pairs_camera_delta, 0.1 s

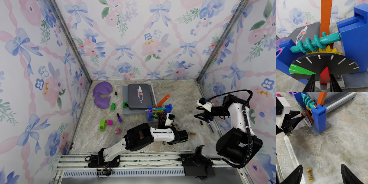R 401 136 771, -62 18 77, 49 -68 55, 68. L 175 198 862, -22 -59 78, 93 13 36, 25. Camera 900, 0 -62 -78

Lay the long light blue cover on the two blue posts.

R: position x=+0 y=+0 z=+0 rotation rx=+0.0 ry=+0.0 rz=-0.1 grip=+1 | L: position x=-4 y=+21 z=-12 rotation rx=-2.7 ry=-2.9 rz=+2.9 grip=-1
